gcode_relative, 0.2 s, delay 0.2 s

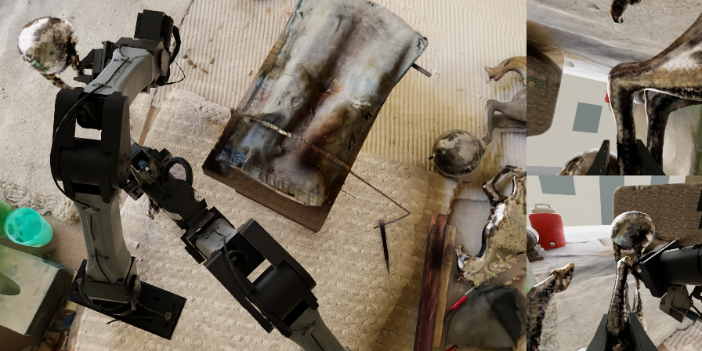R 247 316 248, 40 92 1, 91 -40 2, 19. L 362 459 213, -14 89 -43, -95 -25 -21, 24. Camera 24 -43 1229, 25 9 -96, 35 -94 0

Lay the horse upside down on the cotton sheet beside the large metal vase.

T1 G91 G1 X-0.6 Y-0.8 Z-4.6 A-0.4 B0.6 C0.4 S0.0
T2 G91 G1 X0.0 Y-1.0 Z-3.1 A-0.1 B-0.1 C0.0 S0.0
